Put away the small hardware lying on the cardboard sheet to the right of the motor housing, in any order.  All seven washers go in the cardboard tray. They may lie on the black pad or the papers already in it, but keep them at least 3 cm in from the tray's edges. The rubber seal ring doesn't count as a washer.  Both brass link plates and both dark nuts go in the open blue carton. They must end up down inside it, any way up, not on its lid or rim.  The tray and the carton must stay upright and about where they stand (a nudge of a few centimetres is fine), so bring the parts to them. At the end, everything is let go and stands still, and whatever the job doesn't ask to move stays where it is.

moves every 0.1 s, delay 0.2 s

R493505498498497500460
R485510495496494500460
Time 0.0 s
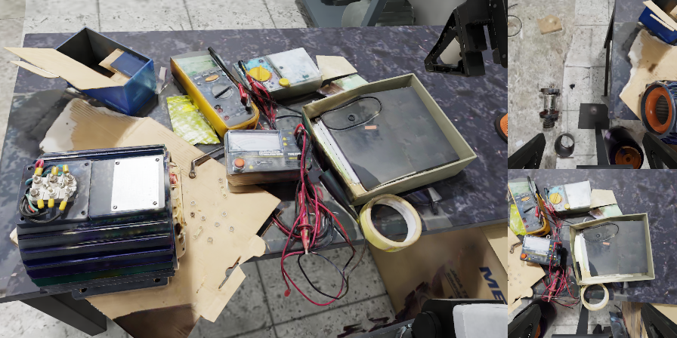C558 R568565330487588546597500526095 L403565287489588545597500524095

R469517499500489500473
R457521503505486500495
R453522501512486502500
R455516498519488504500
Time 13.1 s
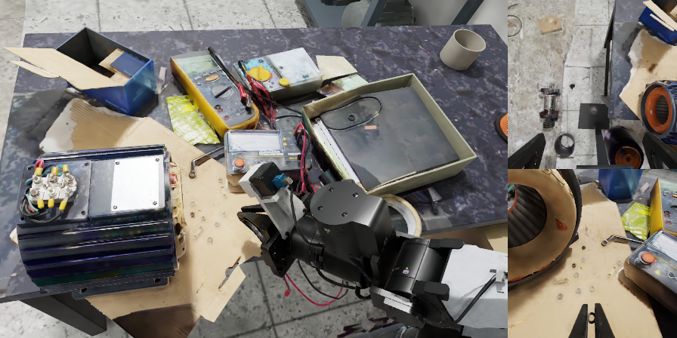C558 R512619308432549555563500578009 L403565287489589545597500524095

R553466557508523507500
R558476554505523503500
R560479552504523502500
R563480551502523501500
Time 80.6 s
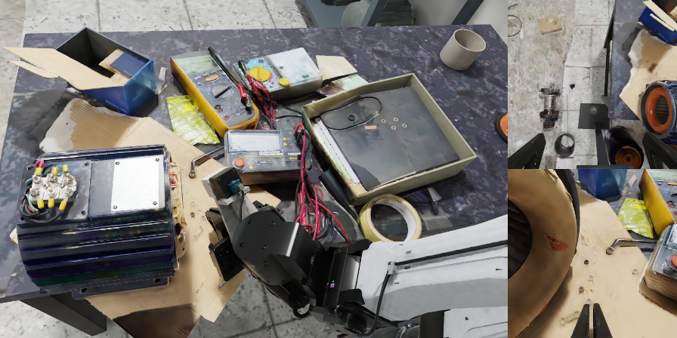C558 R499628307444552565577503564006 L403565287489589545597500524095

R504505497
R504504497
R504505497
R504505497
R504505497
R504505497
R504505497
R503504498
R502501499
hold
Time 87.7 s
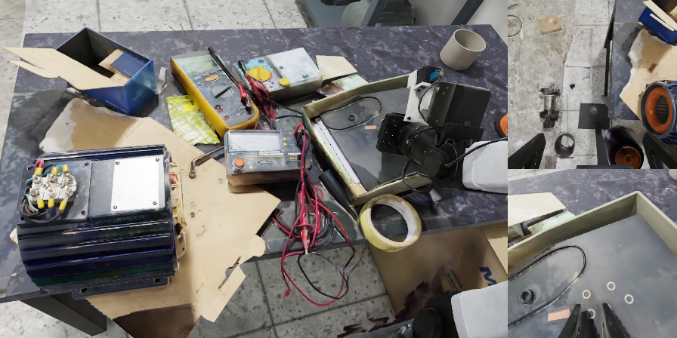C558 R582628358504562578600504491021 L403565287489589545597500524095

R499498504
R500499504
R500499503
R500500503
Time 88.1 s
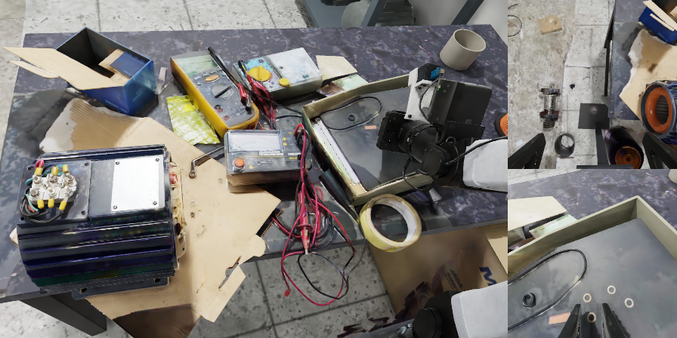C558 R582628359503562578600505492021 L403565287489589545597500524095

R500499503
R500499503
R500499503
R500499502
R500499502
R500499502
R500499502
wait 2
R496492500503498500516
R492484499505497500516
R481466494511494499509
R472448490517492499500
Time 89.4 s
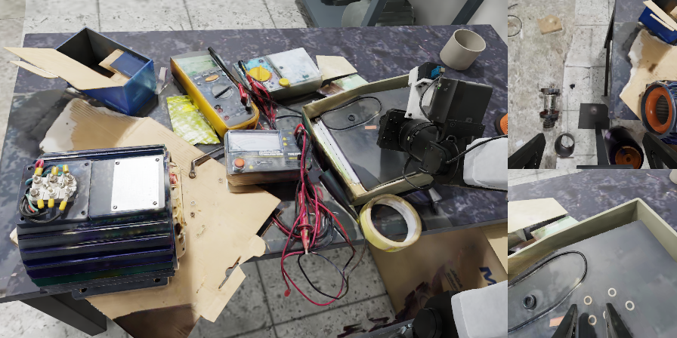C558 R582627359503562579600505492036 L403565287489589545597500524095

R453441479520486500500
R441444471521482500500
R431457462520478501500
R427467458521476501500
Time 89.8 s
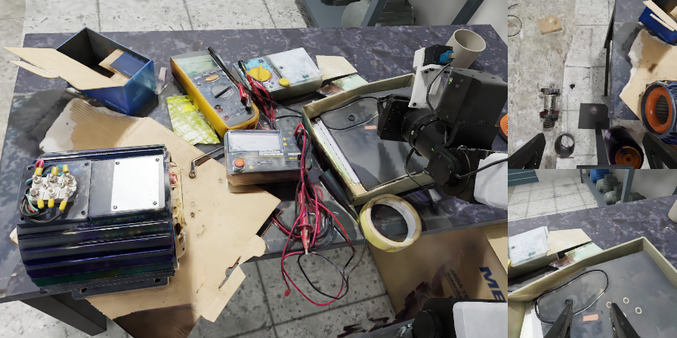C558 R570608356493544590600505506036 L403565287489589545597500524095

R426478456520474501500
R426482455520473502500
R427489454518472502500
R428492453517472503500
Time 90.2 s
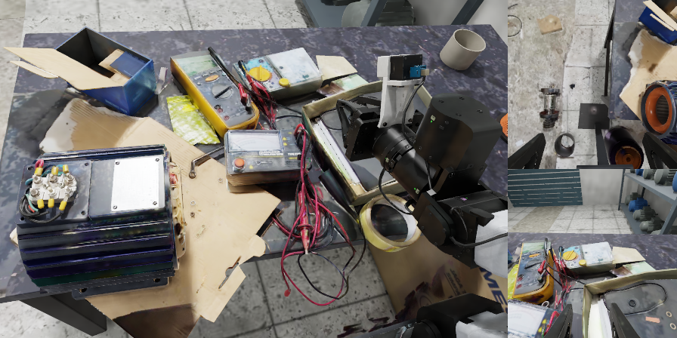C558 R547601343468529590594504533036 L403565287489589545597500524095

R431502453513473501500
R433510453509474500500
R436520453505476497500
R439526452503477495500
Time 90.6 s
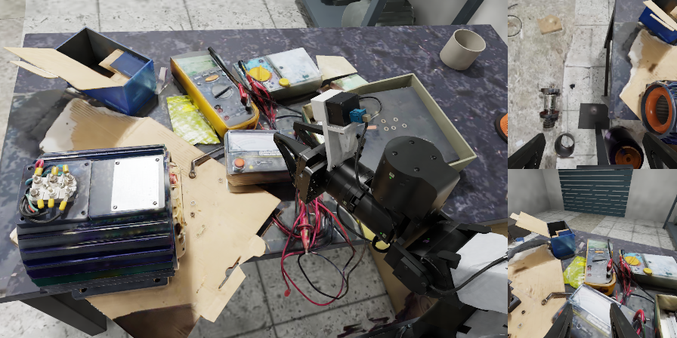C558 R518605326435522573574499567036 L403565287489589545597500524095

R452534454499480493500
R463537457497483491500
R481530468498489492500
R492526475498492493500
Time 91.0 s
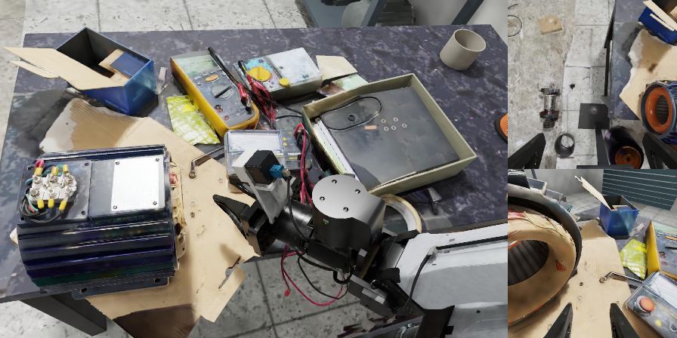C558 R501621308422536551553497585036 L403565287489589545597500524095

R501518485500496495500
R505515488500498496500
R505508492
R506504494
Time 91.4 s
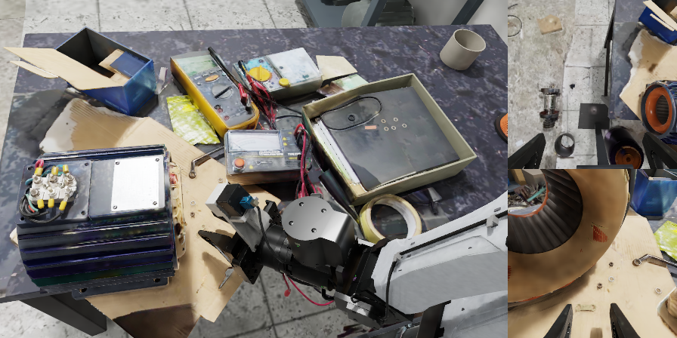C558 R498629302421544543546496589036 L403565287489589545597500524095

R505501497
R505501497
R505501497
R505501497
R505501497
R504501497
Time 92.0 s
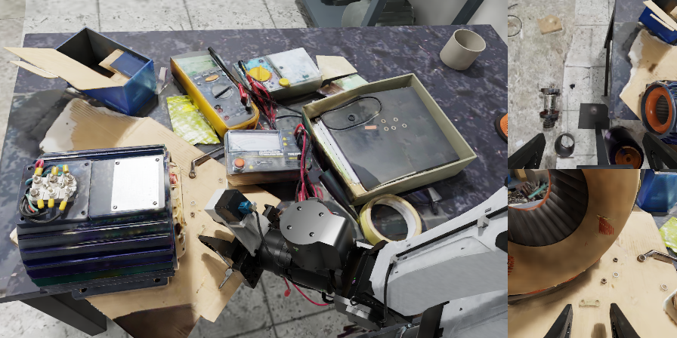C558 R499630302421544543546496589036 L403565287489589545597500524095

R502500498
R502500498
R502500498
R502500498
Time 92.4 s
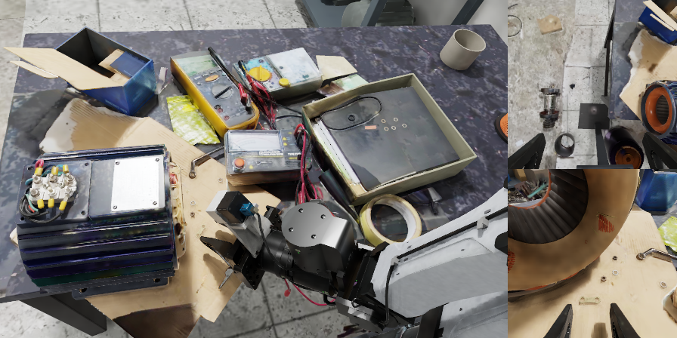C558 R499630301421544543546496589036 L403565287489589545597500524095

R503500498
R503501498
R503501498
R502500498
R503501498
R503501498
R503501498
R503501498
R503501498
R503501498
R502500498
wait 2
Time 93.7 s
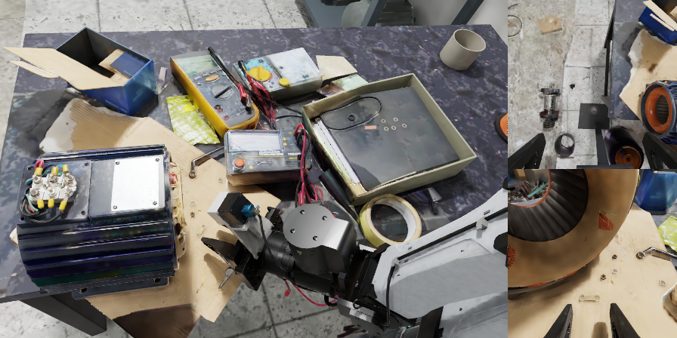C558 R499631301421544543546495589036 L403565287489589545597500524095

hold
R494500502
R488501505
R485503506500500499500
R483502508
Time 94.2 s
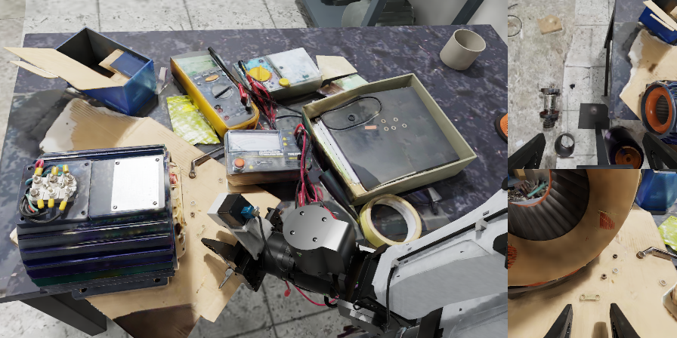C558 R499632301422546543546495589036 L403565287489589545597500524095

R487504506499500499500
R493511504498500497500
R498513501498500496500
R501515500497500495500
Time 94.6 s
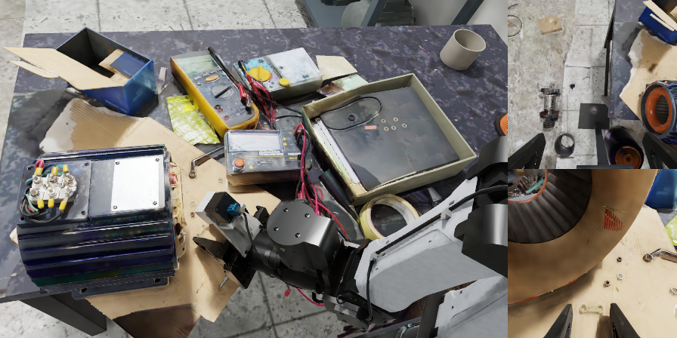C558 R496634302423547543546495589036 L403565287489589545597500524095

R502512499497500495483
R503512499497500495483
R503512499497500495490
R503512499497500495500
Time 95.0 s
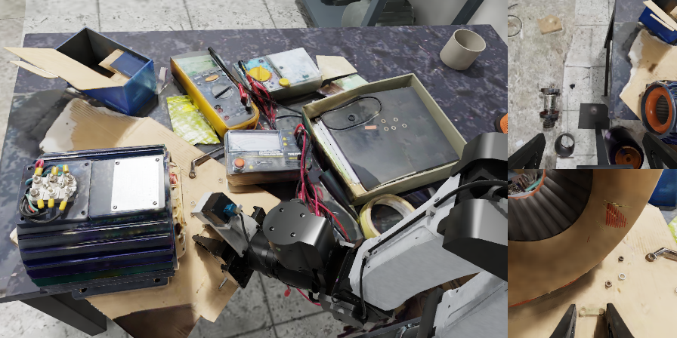C558 R495634302423547542545495589024 L403565287489589545597500524095

R503512499497500495500
R503512499497500495500
R500504500498500498506
R497496501500500501500
R503492498
R508487496501500503500
R512484494501500504500
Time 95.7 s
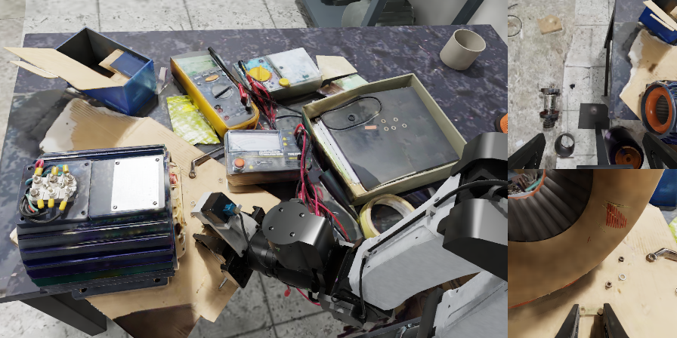C558 R495634303423547542545495589024 L403565287489589545597500524095

R513485493502500504500
R508490495501500503500
R504494498
R501496499
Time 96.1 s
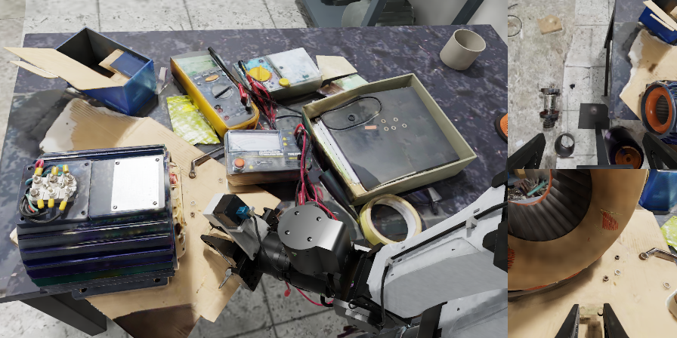C558 R499631301421544543546495589024 L403565287489589545597500524095

R501496499
R500496499
R500496499
R500496499
R500496500
R500496500
R500496500
R500496500
R500496500
R500496499
R500496500
R500498499
hold
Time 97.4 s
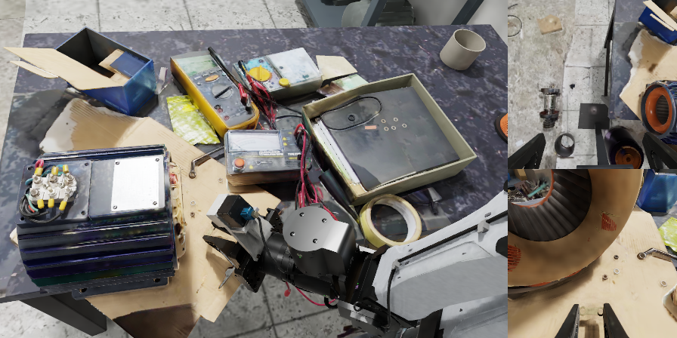C558 R499630301421544543546495589024 L403565287489589545597500524095

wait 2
R502492500501500503500
R503484501502501505500
R507475510504504507500
R509469521504507507500
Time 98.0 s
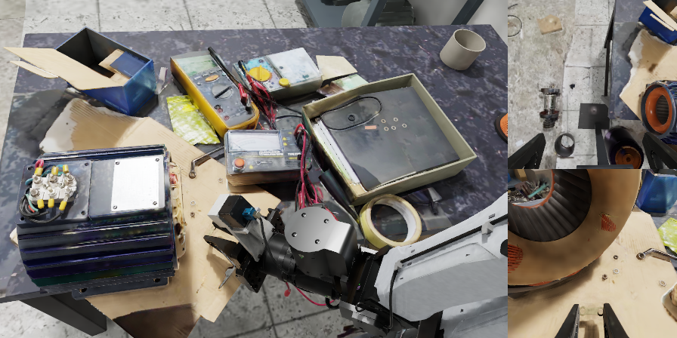C558 R500629300421542544546495589024 L403565287489589545597500524095

R508468542503511504500
R505469559501514501500
R494472565498512497500
R487476561496508494500
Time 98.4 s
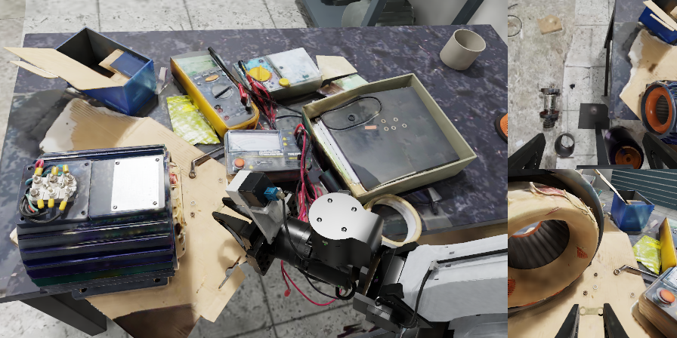C558 R502618308422533553554494584024 L403565287489589545597500524095

R481485552493503491500
R478496546490500488500
R473504540488498486500
R470505537487496486500
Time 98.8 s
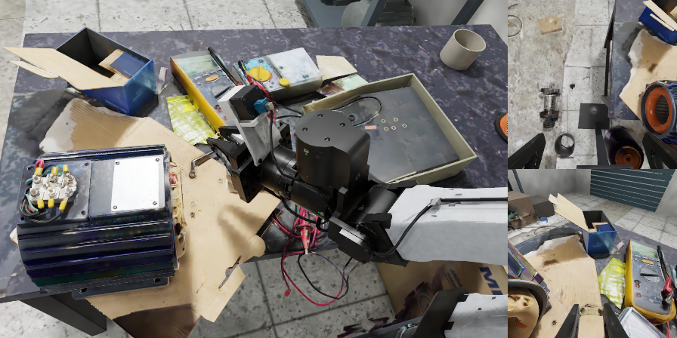C558 R497605332430535562564494577024 L403565287489589545597500524095

R466507533487495486500
R465508531486494486500
R464509529486494487500
R464510528486493487500
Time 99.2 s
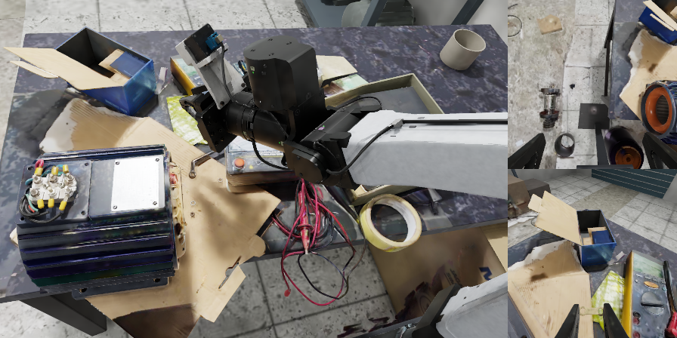C558 R485603345432547556561494579024 L403565287489589545597500524095

R463510529487493489500
R462510530488493489500
R460509534490494491500
R458508536491494493500
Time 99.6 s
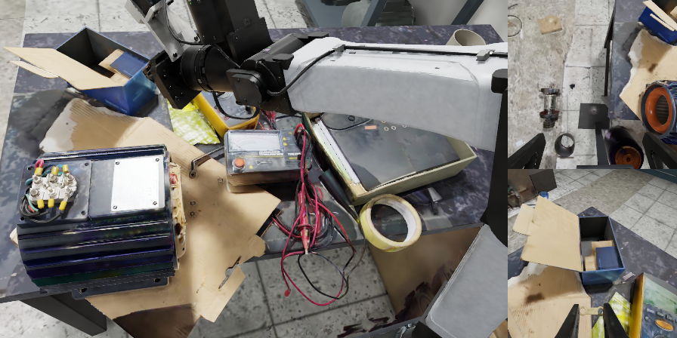C558 R470601356433557548556497583024 L403565287489589545597500524095

R456511538494494497500
R456515537497495499500
R462532532498496499500
R466546528498497499500
